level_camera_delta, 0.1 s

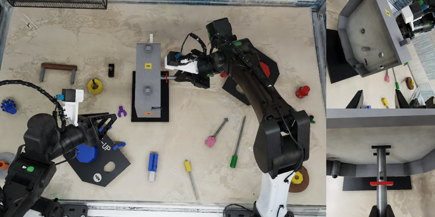R 55 864 373, -69 73 1, 1 -1 100, 12. L -139 802 228, 76 34 55, 58 -75 -33, 34. Camera 1002, 1 95 30, 100 -1 0

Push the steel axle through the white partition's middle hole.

R494502502500499502488 L500500500500500500499
